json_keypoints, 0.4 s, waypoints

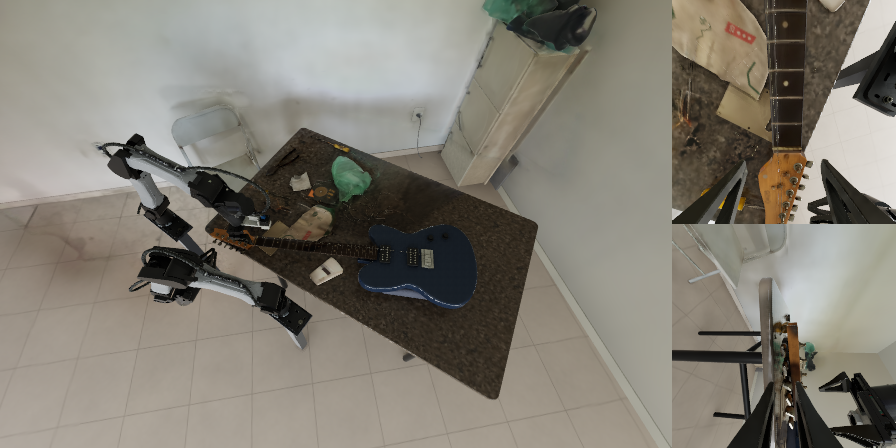R 7 34 22, 93 35 -8, 9 0 100, 22. L 133 -82 109, 14 -30 -94, -90 -44 1, 75. Camera -112 -614 988, 43 30 -85, 58 -82 1
{"right": {"points": [-105.0, -7.6, 32.3, 5.3, 33.7, 1.2, 9.0, 33.9, 43.2]}, "left": {"points": [115.9, -46.6, 222.3, 90.3, -103.5, 109.3, 175.7, -61.2, 108.8]}}

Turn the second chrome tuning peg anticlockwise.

{"right": {"points": [-83.9, 2.8, 29.6, 30.2, 33.5, -0.1, 31.5, 40.1, 41.4]}, "left": {"points": [119.4, -63.6, 188.3, 94.5, -120.3, 75.1, 179.7, -77.8, 75.1]}}
